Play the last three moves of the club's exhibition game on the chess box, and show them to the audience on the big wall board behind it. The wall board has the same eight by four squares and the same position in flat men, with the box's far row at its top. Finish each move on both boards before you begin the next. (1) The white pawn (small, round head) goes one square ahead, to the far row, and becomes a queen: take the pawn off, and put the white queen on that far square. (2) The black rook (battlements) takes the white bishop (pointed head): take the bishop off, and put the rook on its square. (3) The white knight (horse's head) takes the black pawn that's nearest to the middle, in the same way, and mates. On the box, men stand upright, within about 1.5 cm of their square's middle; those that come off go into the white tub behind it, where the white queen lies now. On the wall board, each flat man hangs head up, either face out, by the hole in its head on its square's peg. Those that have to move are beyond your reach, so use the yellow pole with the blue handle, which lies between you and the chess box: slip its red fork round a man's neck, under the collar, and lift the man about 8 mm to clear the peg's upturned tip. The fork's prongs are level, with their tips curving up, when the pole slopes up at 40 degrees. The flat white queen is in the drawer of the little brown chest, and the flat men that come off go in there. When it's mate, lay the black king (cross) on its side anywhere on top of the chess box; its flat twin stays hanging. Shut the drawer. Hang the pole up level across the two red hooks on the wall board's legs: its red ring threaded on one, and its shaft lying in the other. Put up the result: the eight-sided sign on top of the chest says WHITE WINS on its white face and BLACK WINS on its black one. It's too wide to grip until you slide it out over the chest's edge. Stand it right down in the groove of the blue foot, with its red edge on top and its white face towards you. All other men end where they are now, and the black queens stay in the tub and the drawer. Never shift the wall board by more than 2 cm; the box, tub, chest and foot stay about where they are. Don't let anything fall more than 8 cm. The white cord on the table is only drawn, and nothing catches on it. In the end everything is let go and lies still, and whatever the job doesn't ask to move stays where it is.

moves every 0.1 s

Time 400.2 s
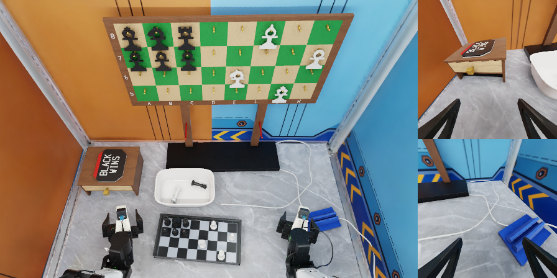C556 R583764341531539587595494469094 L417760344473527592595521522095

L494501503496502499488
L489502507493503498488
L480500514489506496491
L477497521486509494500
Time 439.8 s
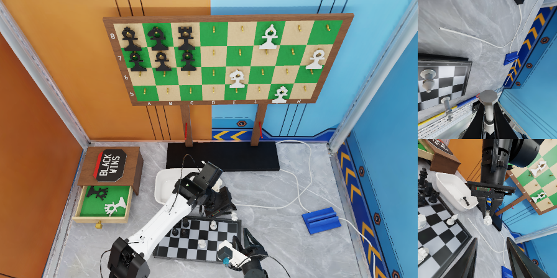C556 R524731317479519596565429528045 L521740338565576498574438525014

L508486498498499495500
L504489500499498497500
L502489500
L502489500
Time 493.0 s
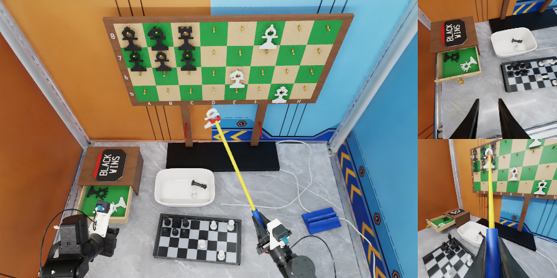C556 R533708323452493588588497548018 L424723317512577562598501479033

R472529494495507496490 L501473511506495505500
R485526499496508496490 L500476509505495504500
R484520498498508497490 L500473510505492504508
R480513495499507498490 L501469512505490505507
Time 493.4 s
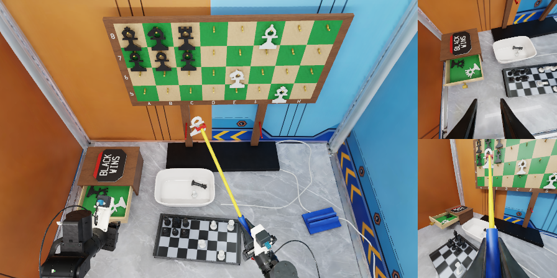C556 R523713320453497588589498546018 L426715320508574567598506482040

R469509492500505499490 L503462514506488506500
R478507495500504499490 L499473509505490505500
R481504497501505500490 L496474508505487505500
R478501495502505501490 L496473509505486506500
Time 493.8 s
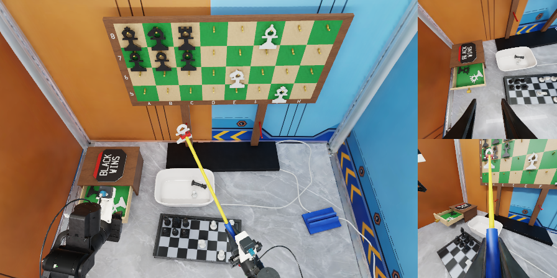C556 R513717316453499588588497547018 L429705324500569572599511489042

R468503491502504501490 L500462514507485506500
R475503493501503500490 L498471510506488505500
R478504494501504500490 L495475509506486505500
R476503494501505501490 L495477509507486505500
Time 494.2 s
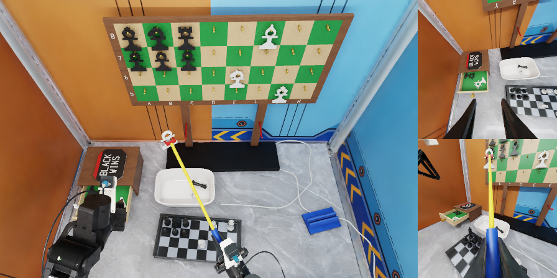C556 R503718312452499588588497548018 L431695329491563577599516499042

R467506491501504501490 L500471513509485505500
R474507492 L497478509507487504500
R476507493500503500490 L495480508507488503510
R475506493500503501490 L494482507508488502510
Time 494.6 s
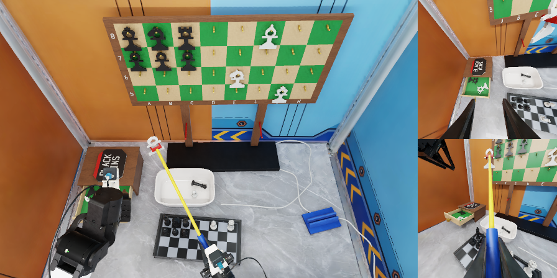C556 R493720309451499587587498549018 L433688333482557580598519509049

R466508490 L498480509509489502506
R473511490 L499484507507491501500
R474512491499502499490 L499482510509491501500
R473512492 L500480511511489501500
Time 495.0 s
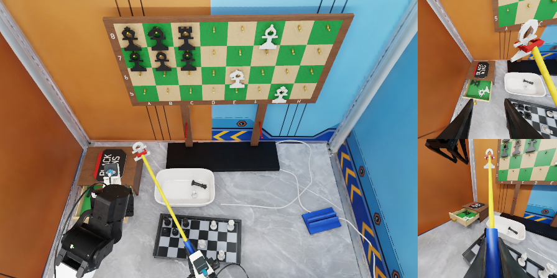C556 R483722305450499587587498550018 L433685335476552582597519516051

R467512490499502500490 L502478513512489501500
R466515487 L504475518516486500500
R471516489498501498490 L504472521519483499500
R483513495 L502477516516486499500
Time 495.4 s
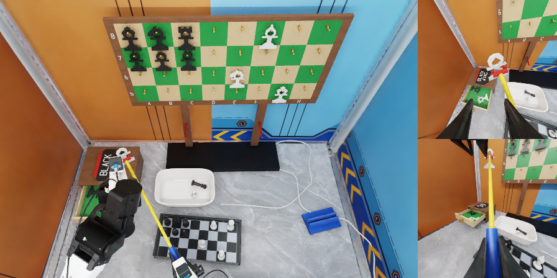C556 R471723301449499586586499551018 L437680341468542585595518527051

R491513498499501497490 L502483517517485498500
R497516499499500496490 L501487516517485498500
R497517499499500495490 L502492514515486498500
R497516499499500495490 L504496515513487499511
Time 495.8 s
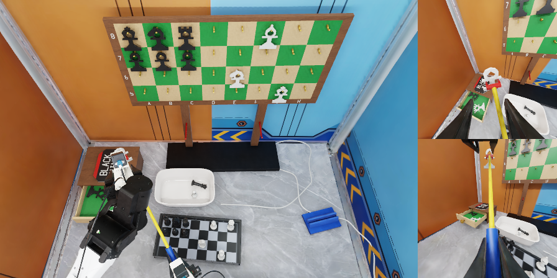C556 R470723301449499586586500551018 L438677345460531586592512539054

R497516499499500495490 L503496513512488498511
R497516499499500495490 L502495511512489498506
R497516499499500495490 L502495509511490498500
R497516499499500495490 L501497506508492499500
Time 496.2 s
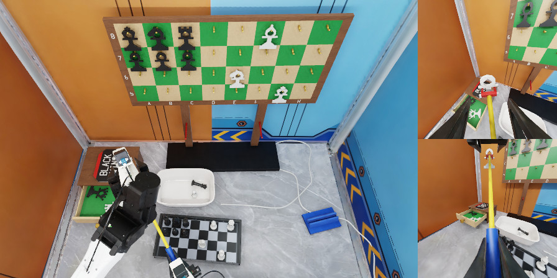C556 R470724301449499586586499551018 L439676349454524585588506547062

R498515499499500495490 L502498506507493499500
R499510499499500497490 L502499506507493499500
R500506500 L503500507507493499500
R501505500 L502502504504495500500
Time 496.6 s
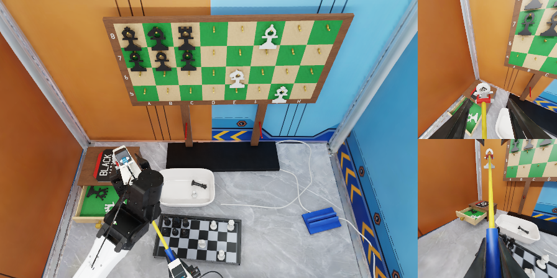C556 R469726300449501586586498551018 L440674351450519585586501551062

R501505500 L501504502501497501500
R501505500 L500504500
R501505500 L500504499
R501505500 L500504499
R501505500 L500504499
R501504500 L500504499
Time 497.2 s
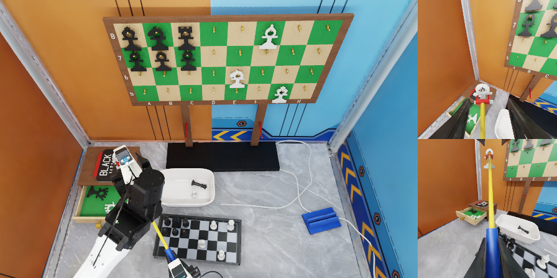C556 R469726301449501586586498551018 L440674351450519584586501551062

R501504500 L500504499
R501503500 L500503499
R501503500 L500502500
R501503500
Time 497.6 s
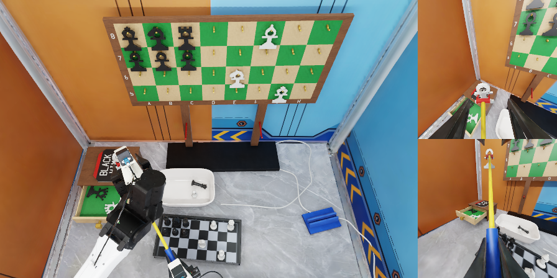C556 R469726301449501586586498551018 L440675351448518584585502552062

R501503500
R501502500
R501503500
R501502500 L501501501
R501502500 L501502501
R501502500
R501502500
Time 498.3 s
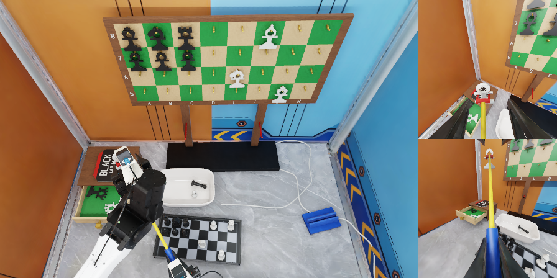C556 R469726301449501586586498551018 L440675351448518583585502553062

R501502500
R501502500
R501502500 L496501504501501499500
R501502500 L491503508
L487504512500502499496
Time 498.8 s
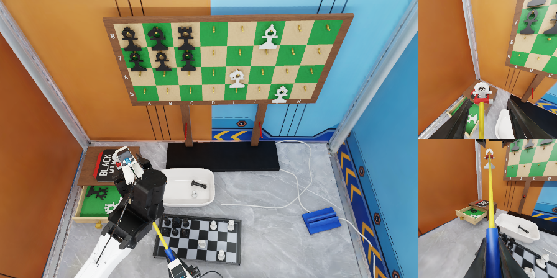C556 R469727301449501586586497551018 L439677352448518583585501553062

L484501513
L485499513501503499493
L488499511501503499495
L491498509501503500500
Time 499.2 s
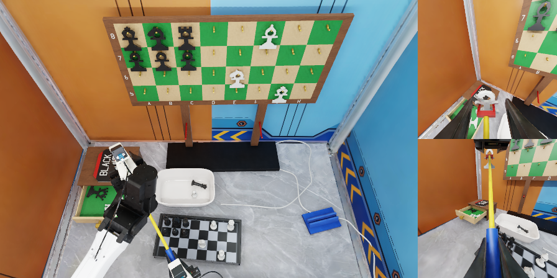C556 R470727301449502586586497551018 L434679356447519583584500554054

L493497508501503500500
L495498507500503500500
L495499507500503500500
L495501507500503501500
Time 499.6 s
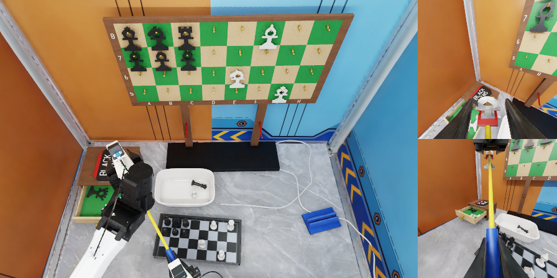C556 R470727301449502586586497551018 L432680358448519583585500553054

L495502508
L497500505
L498496502500501501500
L499496501
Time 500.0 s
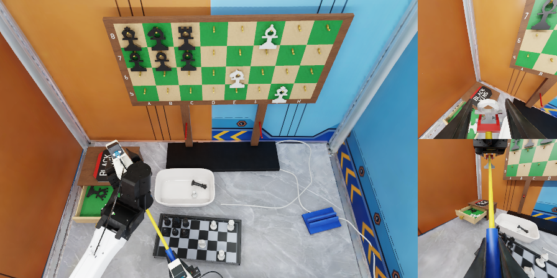C556 R470727301449502586586497551018 L431681359448519583585500553054

L499496501
L499496501
L499496501
L499496501
L499496500
L499496500
L499496500
L499496500
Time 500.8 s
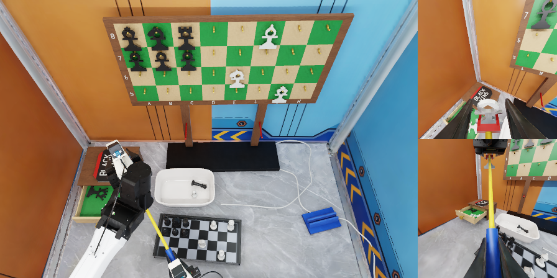C556 R470727301449502586586497551018 L431681359448519583585501553054

L499496500
L499496500
L499496500
L500497500
